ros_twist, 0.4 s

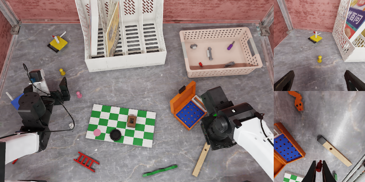R 200 -242 79, 6 -2 -100, -96 -26 -5, 11. L 388 316 105, 95 7 -32, 9 -99 5, 94. Camera 12 -6 847, 42 1 -91, 2 -100 -1

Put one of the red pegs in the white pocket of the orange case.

right_twist: {linear: {x: 0.242, y: -0.015, z: 0.022}, angular: {x: 0.11, y: 0.02, z: -0.46}}
right_gripper: {position: 0.000}
left_twist: {linear: {x: 0.000, y: 0.000, z: 0.000}, angular: {x: 0.00, y: 0.00, z: 0.00}}
left_gripper: {position: 0.094}
